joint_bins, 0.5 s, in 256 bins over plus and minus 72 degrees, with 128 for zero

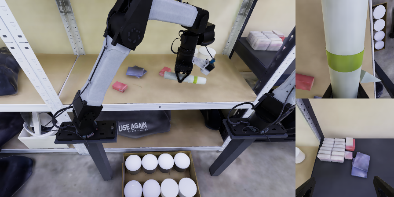R joints -64 90 95 -61 -49 -49, 274 -580 792, 84 0 -55, 1 -100 1, 95. L joints -60 126 110 -75 0 45, 212 -54 557, -2 3 -100, -97 26 3, 32. Camera -316 121 974, 70 -5 -72, -4 -100 2

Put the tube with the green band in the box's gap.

128 128 128 128 128 128 255 99 123 98 150 129 93 72
